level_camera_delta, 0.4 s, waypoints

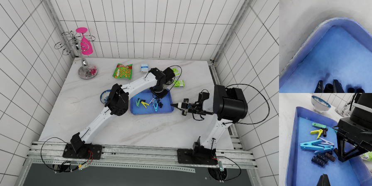R 199 782 452, -93 18 30, 19 -46 87, 0. L 124 804 534, 14 98 14, 69 0 -73, 14. Camera 833, -1 82 57, 100 1 0

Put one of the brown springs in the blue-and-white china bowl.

R502511500497502495500 L499485500501500499497
